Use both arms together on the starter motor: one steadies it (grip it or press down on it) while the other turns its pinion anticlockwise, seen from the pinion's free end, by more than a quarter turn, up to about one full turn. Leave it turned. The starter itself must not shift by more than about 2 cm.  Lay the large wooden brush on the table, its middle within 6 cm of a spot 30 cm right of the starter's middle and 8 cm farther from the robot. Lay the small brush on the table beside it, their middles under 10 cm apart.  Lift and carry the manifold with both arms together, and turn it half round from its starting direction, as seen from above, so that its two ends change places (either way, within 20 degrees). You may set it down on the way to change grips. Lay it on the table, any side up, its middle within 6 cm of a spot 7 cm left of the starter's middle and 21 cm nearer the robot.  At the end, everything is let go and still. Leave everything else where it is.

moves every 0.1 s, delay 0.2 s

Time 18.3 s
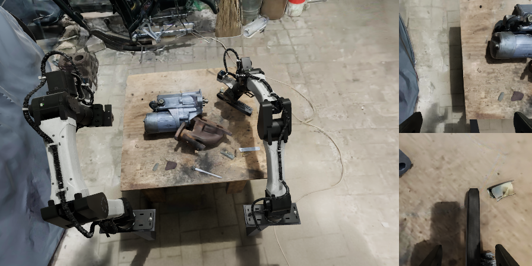C559 R532719431464587534563496578055 L412660360497588548600501505094

R491487427498492497500
R489487429499491497496
R490483431501491497500
R489484431502491497500
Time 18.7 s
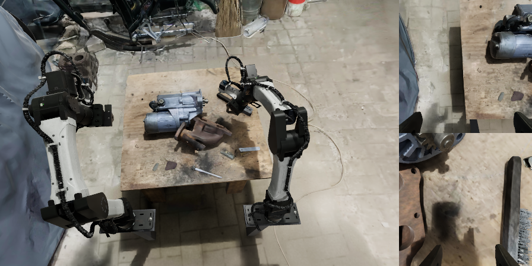C559 R533712406465590527558499581054 L412660360497588548600501505094

R486488430501492496500
R481496431500492496500
R477503432498493495500
R473511434497495495495
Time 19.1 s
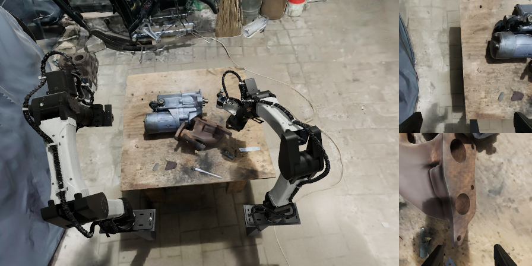C559 R529708383463590523550498587052 L412660360497588548600501505094

R470515437497496495495
R467519443497498496500
R464520450498499496500
R465520461499501497500
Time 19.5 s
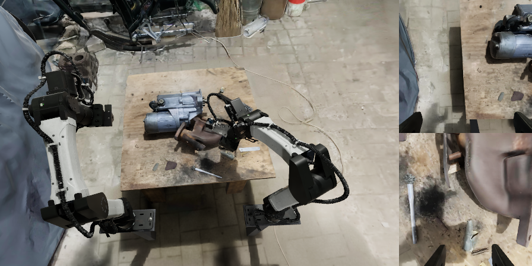C559 R519712359465592515538500592047 L412660360497588548600501505094

R467520469500502497500
R473516479501504498500
R478516484501504497500
R486515491500504497500
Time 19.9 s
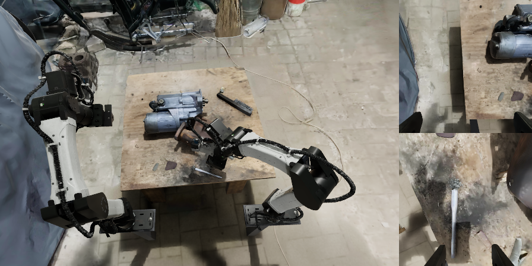C559 R506718344466594509531502595047 L412660360497588548600501505094

R492514494500504497500
R499510498501504497500
R502508499501504497500
R503507500501503497500
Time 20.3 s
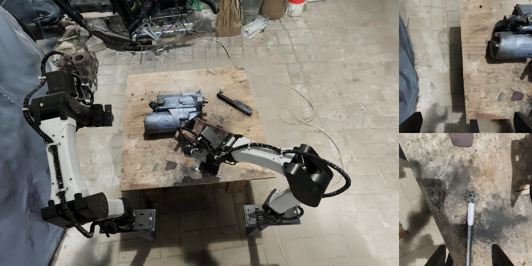C559 R501721340466594509531503595047 L412660360497588548600501505094

R503506500501503497500
R504507499501502497500
R504507499500502497500
R504507499500502497500
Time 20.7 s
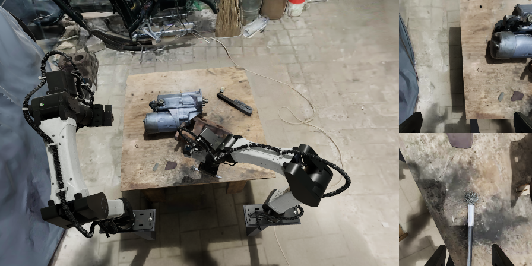C559 R500721340466593510533502594047 L412660360497588548600501505094

R504506499500502497500
R504506499500502497500
R504506499500501497500
R504506499500501497500
R504506499500501497500
R504506499500501497500
R504506499500502497500
R504506499500501497500
R503505499500501497500
R502503499
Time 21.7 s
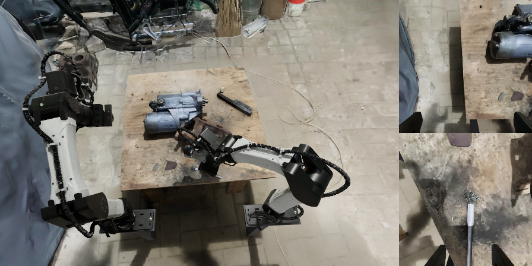C559 R501721340467594510533502594047 L412660360497588548600501505094

R502503499
R501502499
R501502499
R501502499
R501502499
R501501499
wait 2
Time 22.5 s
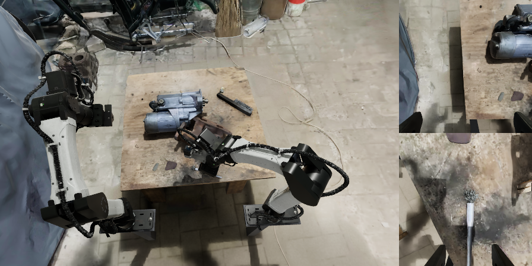C559 R501722340468594510533502594047 L412660360497588548600501505094

hold
R501504499
R501507499
R502508500
R502509500
R501510501
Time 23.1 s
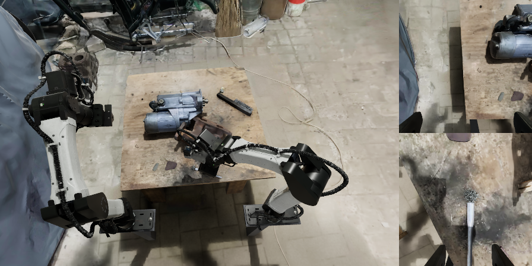C559 R501723340469594510534502594047 L412660360497588548600501505094

R500509502
R500509502
R499509503
R500508503
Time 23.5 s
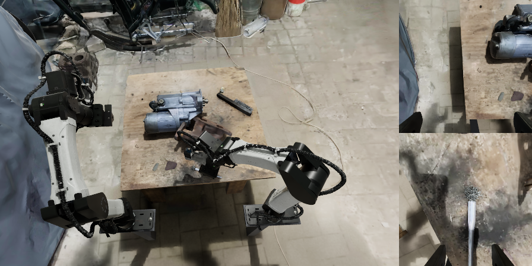C559 R502726339470595509534502594047 L412660360497588548600501505094

R500509503
R500509503
R500508503
R500509503
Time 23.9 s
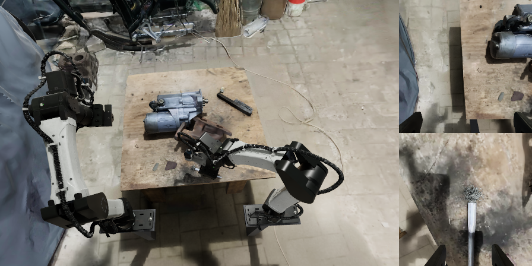C559 R502728339469595509534502594047 L412660360497588548600501505094

R500509503
R500508503
R500509503
R500509503
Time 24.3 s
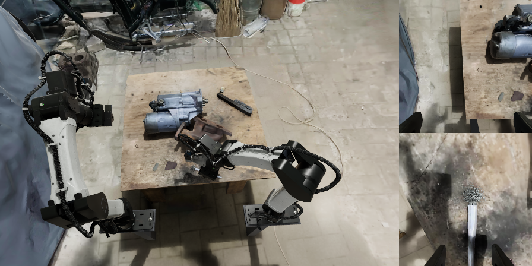C559 R502731339470595509534502594047 L412660360497588548600501505094

R501509503
R501509503
R500509503
R500508503
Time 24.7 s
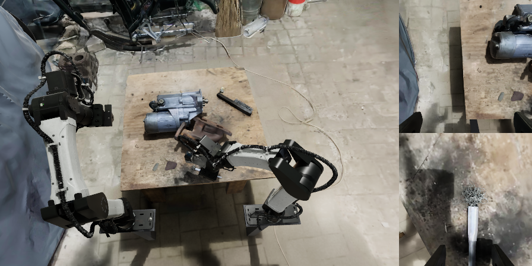C559 R502733339470595509534502594047 L412660360497588548600501505094

R501509502
R500500500
R500500500
hold
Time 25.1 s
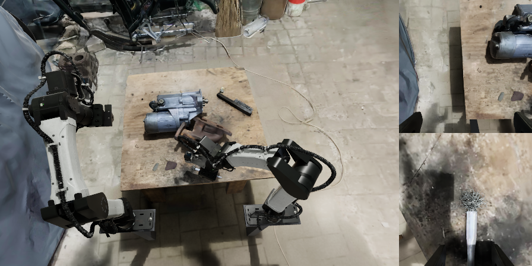C559 R501734340468594510534501594047 L412660360497588548600501505094

hold
R501501500500500500495
R501502500500500500495
R501504500500500500492
R501505500500500500492
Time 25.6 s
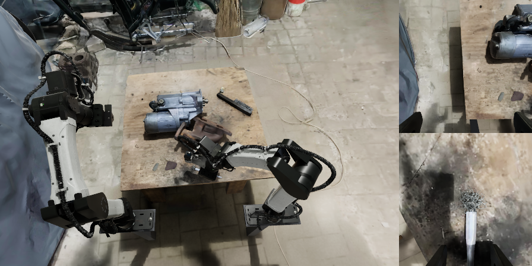C559 R501734340468594510534501594044 L412660360497588548600501505094

R501506499499500500492
R501507499499500500492
R501507498499500500492
R502507498499500500492
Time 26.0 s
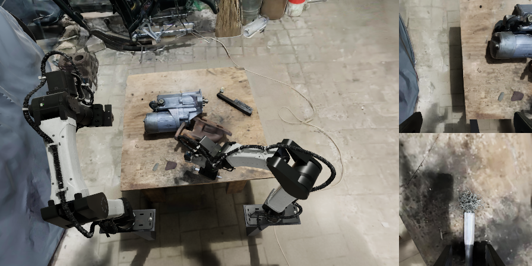C559 R501734341468594511534500594033 L412660360497588548600501505094

R503507497499500499492
R503507497498500499492
R504507497498500499492
R504507497498500499492
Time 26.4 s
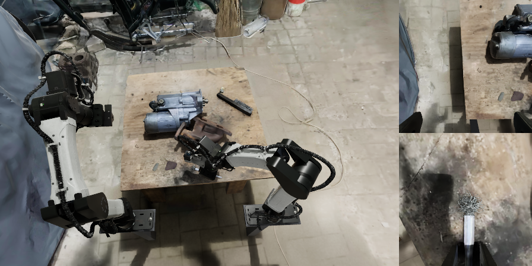C559 R500734341467594512534500594022 L412660360497588548600501505094

R504507497498500499492
R504507497498500498493
R505507497499500498495
R505507497499500498495
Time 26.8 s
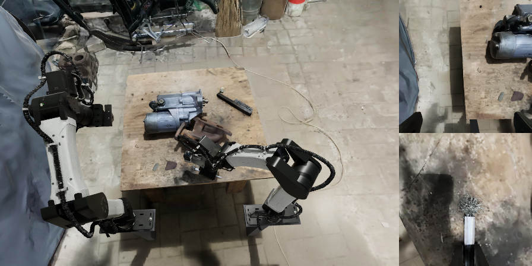C559 R500734341467594511534501594011 L412660360497588548600501505094

R505507497499500498495
R505507497499500498495
R505502497499500498506
R505497498
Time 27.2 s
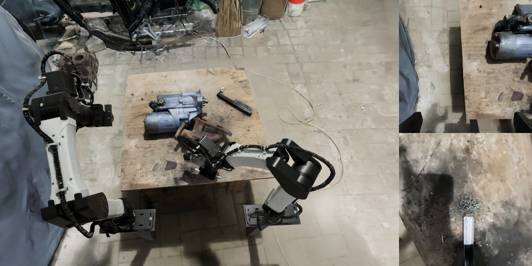C559 R500734341467594511534501594009 L412660360497588548600501505094

R505484498
R505470498
R504459499
R502451500
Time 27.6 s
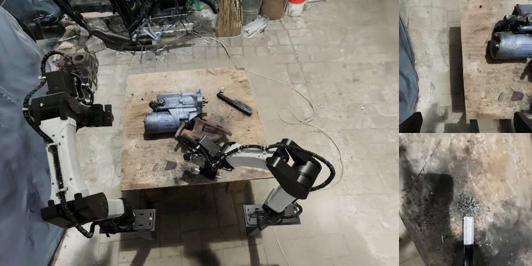C559 R500734340468594511534501594009 L412660360497588548600501505094

R500457501
R502466500
R503478499
R502482500
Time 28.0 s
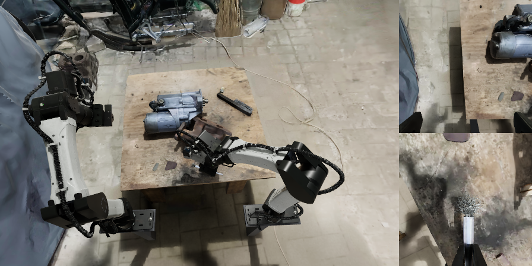C559 R500725340468594510534501594009 L412660360497588548600501505094

R500482501
R498481503502500503500
R497481504502500503500
R497481504502500504500
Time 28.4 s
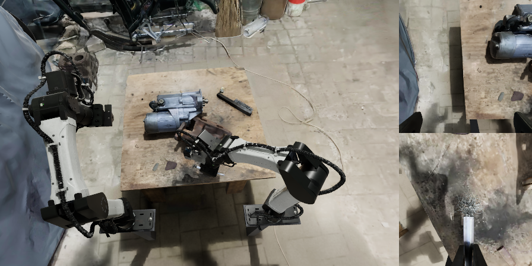C559 R502724339471595508534502594009 L412660360497588548600501505094

R497481504502500504500
R496481504502500504500
R496481504502500504500
R496481504502500504500
R496481504502500504500
R496481504502500504500
R497481504502500504500
R497483503502500503500
R498489501
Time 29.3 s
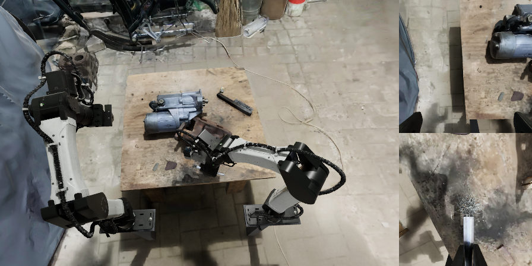C559 R502723339471595509534502594009 L412660360497588548600501505094

R500495500
R500496500
R500496501
R499496501
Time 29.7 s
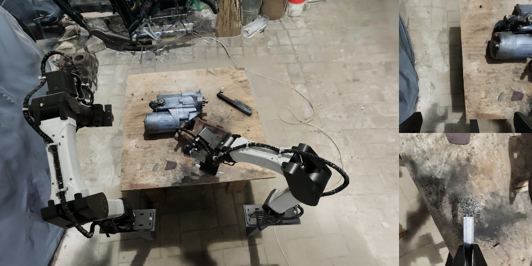C559 R501721340469595510534501594009 L412660360497588548600501505094

R499496501
R499496500
R499495501
R499495501
R499496501
R499495501
R502490505
R506484509501501501500
R514468519501502502500
R522456526501503501500
R528446532501504501500
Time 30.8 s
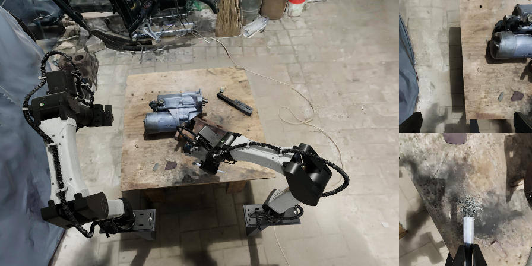C559 R502719342470595510536501593009 L412660360497588548600501505094

R531444529499502501500
R533450529497501500500
R534456529495500499500
R532470535493500499500
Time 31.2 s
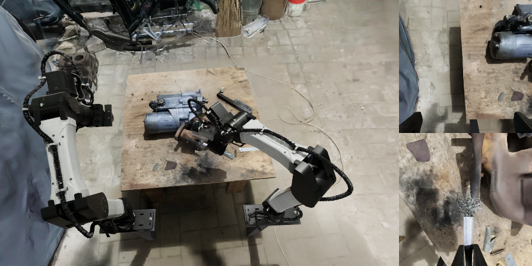C559 R510701356469593519545497589009 L412660360497588548600501505094

R530483540492500498500
R527496545491500499500
R524500549492499500500
R521504553494499501500
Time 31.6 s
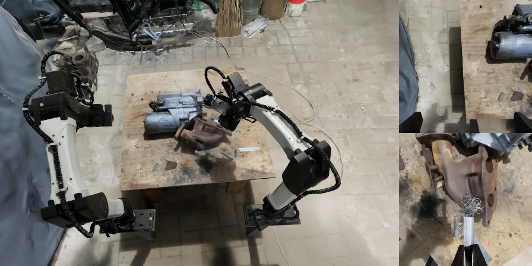C559 R521688374472593522552496585009 L412660360497588548600501505094

R519506555494500502500
R516514555495500502500
R513520556495501502500
R506536550494501502500
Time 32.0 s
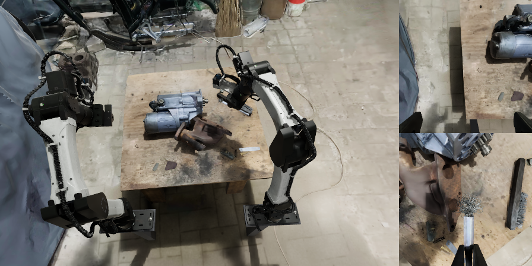C559 R529687395474594523557496582009 L412660360497588548600501505094

R500548546494502503500
R492561536494503503500
R487567532496504503500
R486563528499504504500
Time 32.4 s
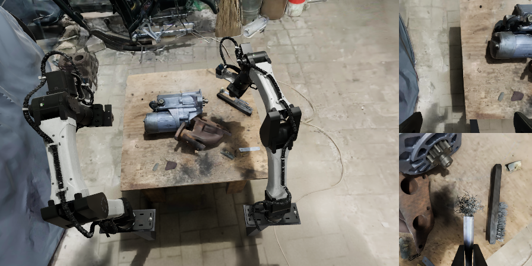C559 R532696413476595521560498580009 L412660360497588548600501505094

R488562525501503503500
R490561519501502503500
R490559516501501503500
R491554512
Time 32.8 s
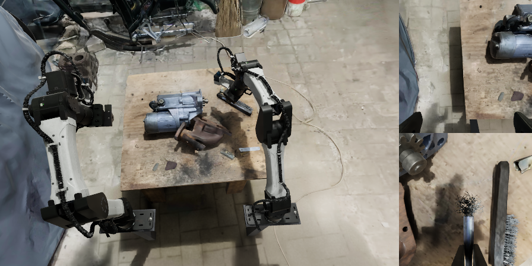C559 R531713419476595519563501578009 L412660360497588548600501505094

R491550510
R492544507
R492541506
R492537504
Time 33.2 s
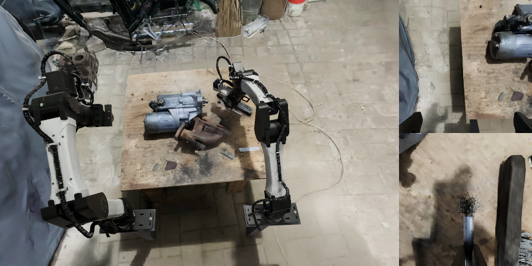C559 R530726421476595519564501577009 L412660360497588548600501505094

R493536503
R493533501
R493531500
R493528499
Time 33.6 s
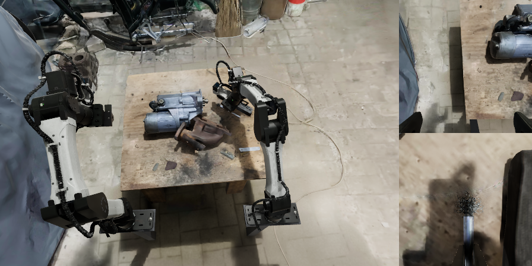C559 R530732422476595521564499577009 L412660360497588548600501505094

R493526498
R494525497497499502500
R494525495497499501500
R495525495496499501500
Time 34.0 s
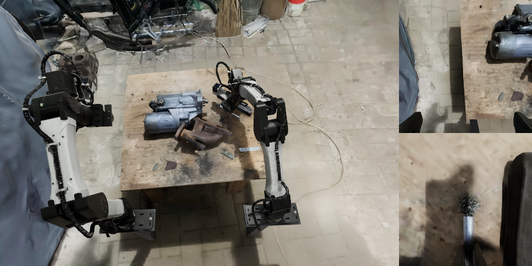C559 R530733423475594523564498577009 L412660360497588548600501505094

R495525494496499501500
R495525494496499501500
R495525494496499501500
R495525494496499501500
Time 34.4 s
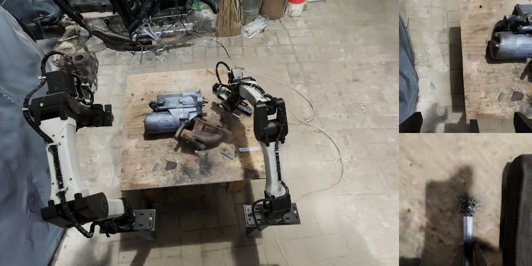C559 R530734423475594523564498577009 L412660360497588548600501505094

R495525494496499501500
R495525494496499501500
R495524493495499501500
R496524492495499501500
R496524492495499501500
R498512496497500500522 L505505502500501500500
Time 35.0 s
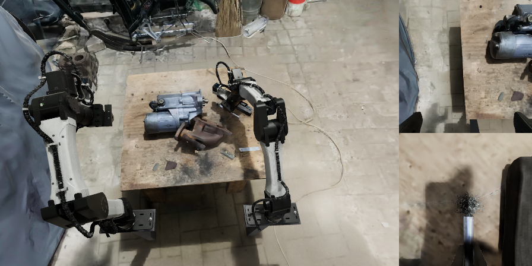C559 R529734424475594524564498577009 L412660360497588548600501505094

R501501499500500500522 L510511503499503501500
R501501498499500500515 L523526508498506501492
R501502496 L534535512498508502492
R501495496 L544537517499509503490
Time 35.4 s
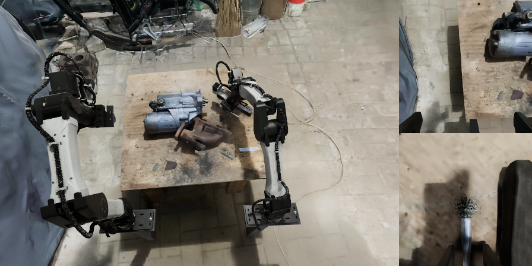C559 R529733425475593525564497577030 L414663360499589546600501502092

R501489496 L547534522501508504494
R501471496 L551526527502507504490
R501452497 L554523530501507504493
R502435494 L557518532499506504490
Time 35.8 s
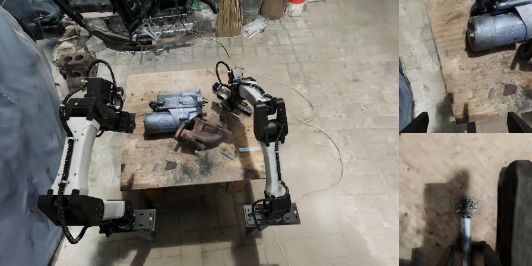C559 R529733424475594524564497577031 L431676363504592540599502486079

R503428488 L559512532498506504494
R509427468497499497508 L560505532500506504491
R513420453496498494508 L561502532501506503493
R515420439497498492512 L556515527500507503490
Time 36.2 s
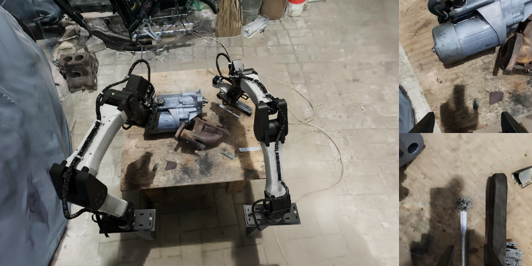C559 R529722425475594524564498577033 L451684372506594534596504472067

R514426431498497491508 L551527524498507504494
R507455423497496490512 L539537518498507504493
R501484420494496489508 L532538517499506503495
R495510432494497489510 L522532514501505502495
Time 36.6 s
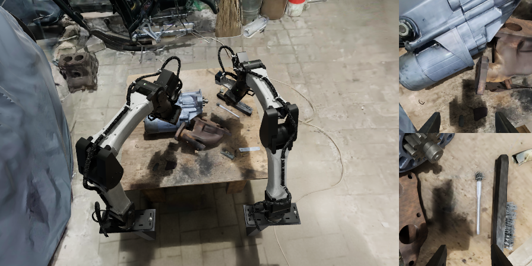C559 R532703410479596521563497577047 L470691380507595530592505461055

R492521450496499490506 L516531511500505502500
R494519470500501492507 L511528507500505503500
R495512485504502495500 L508523505499504503500
R497501496507502497500 L505516503500504503500
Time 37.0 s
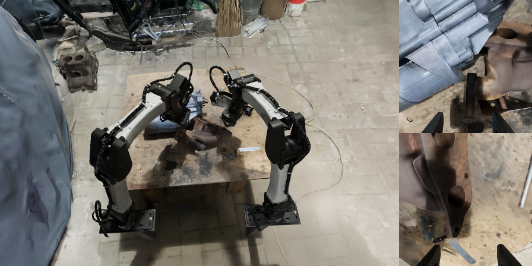C559 R530709386490599507558500582059 L477699383508596528590505457050

R498493500508502499500 L503511502500503502500
R500486504508502499500 L502510500499502502500
R501483504507501500500 L501510499499502503500
R502483503507501500500 L501510499499502503500
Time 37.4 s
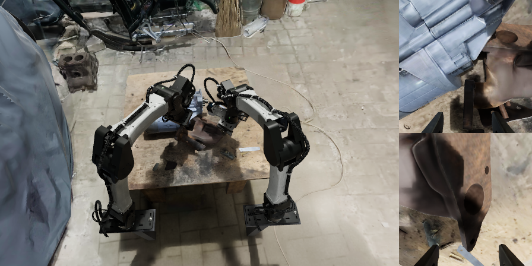C559 R528716382494600506558499582062 L478702385508595529589506455050

R502483502506501500500 L501510499499502503500
R503483502506501500500 L501510499499502503500
R503483501506501500500 L501510498498502503500
R503483501505501500500 L501510498498502503500
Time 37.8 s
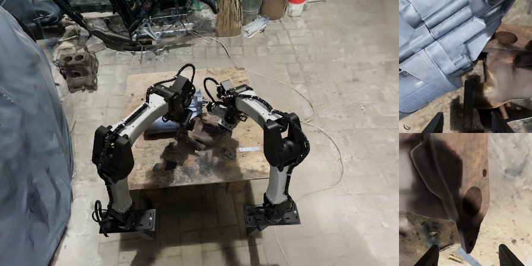C559 R528716382494600507558498581062 L478702385508595529589506455050

R503483501505501500500 L500510498499502503500
R503483501505500500500 L499508499
R503483501505500500500 L499507499
R503483501505500500500 L499505500
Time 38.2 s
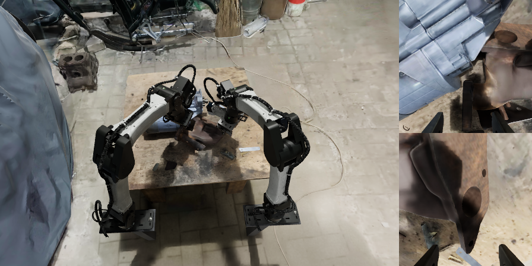C559 R528716382494600507559498581062 L479703385508596528589506455050

R503483501505500500500 L499505500
R503483501505500500500 L499505499
R503485500505500500500 L499505499
R502491500 L499505499
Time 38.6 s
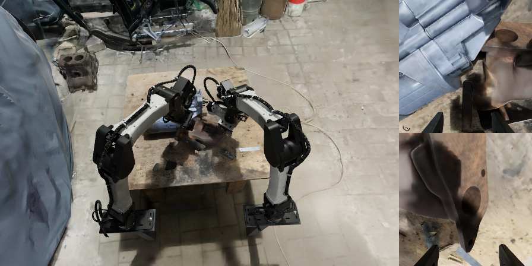C559 R528715383493599509559497581062 L479703385508596528589506454050

R502498499 L499505499
R501503499 L499505499
R501503499 L499505499
R501503499 L499505499
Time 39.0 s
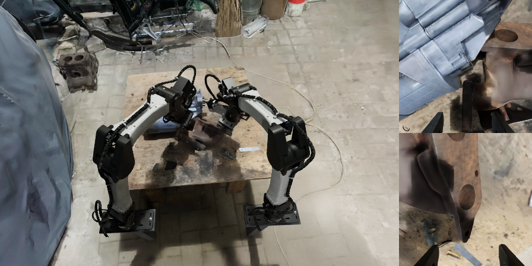C559 R528711383493599513559494581062 L479703384508596528589506454050

R501503499 L499505499
R501503499 L499504500
R501503499 L499503500
R501503499 L499502501
R501503499 L499502500
R500503499 L500503500
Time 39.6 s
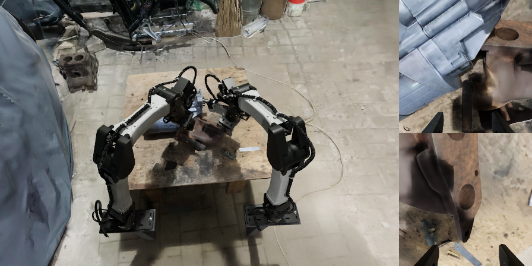C559 R528711383493599513559494581062 L479704384507596528588507453050

R500503499 L500502500
R500502499 L500502500
R500502499 L499502500
L499502501
L499503500
R500515499 L497513497499500500481
R500528498 L495524494499500500481
R500535498 L495523494499500500490
R498532502 L499511499
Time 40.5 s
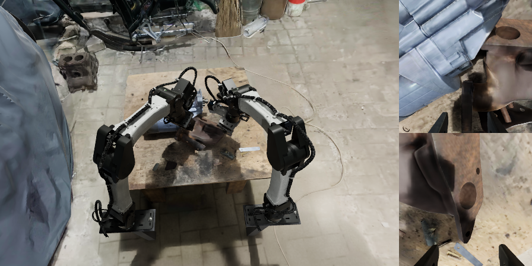C559 R529714382494599512559494581062 L478707383506596527588507453036

R496524507 L503500506504499497500
R495518509 L503499506504499497500
R495516509 L501501503503499498500
R496517506 L500502502
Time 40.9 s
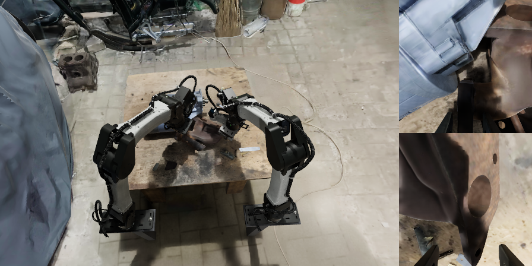C559 R530723380494599511559495581062 L477714382505597525588508453031

R497520503 L500503502
R498521502 L500504501
R498518502 L499503500
R498514502 L498502500
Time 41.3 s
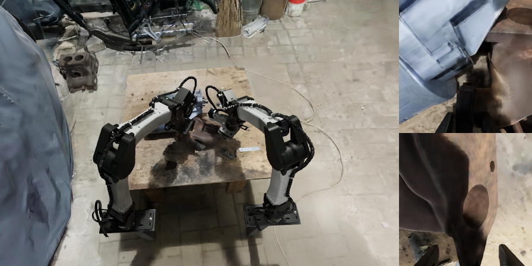C559 R529725381493599514559493581062 L478715382506596527588507453031

R498511502
R498511502
R499511501
R499509500
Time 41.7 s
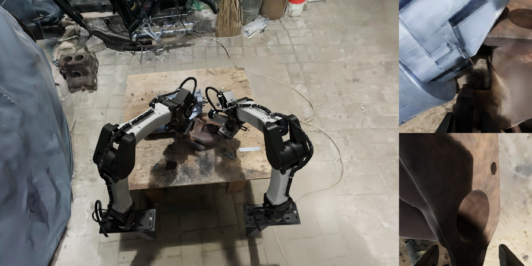C559 R529726381493599514559493581062 L478716383506596527588507453031

R499506500
R499505500
R499506500
R499506500 L498500498
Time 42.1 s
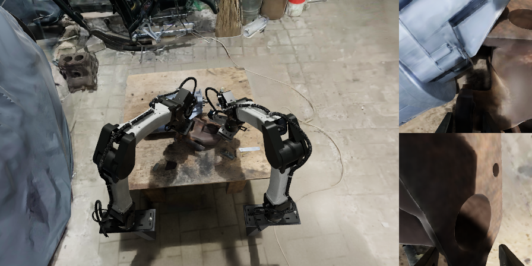C559 R529727382493599514559493581062 L478716383507596528588507453031

R499506500 L497499497
R499506500 L497499497
R499506500 L497499497
R499505500 L497499497
